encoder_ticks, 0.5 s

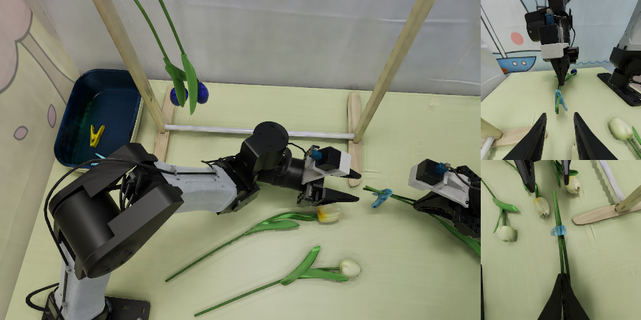R joints -15 89 54 -61 -34 -90, 245 -275 73, 6 57 -82, 96 -25 -11, 3. L joints -46 124 60 50 49 11, 262 -146 101, -10 -98 -15, -99 11 -2, 41. Camera 60 -2 715, 36 9 -93, 10 -99 -6
1881,3059,2657,1358,1661,1021,3,1524,3455,2736,2620,2607,2171,41

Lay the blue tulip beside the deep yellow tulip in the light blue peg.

1940,3023,2605,1453,1723,1108,0,1531,3446,2721,2583,2595,2173,42
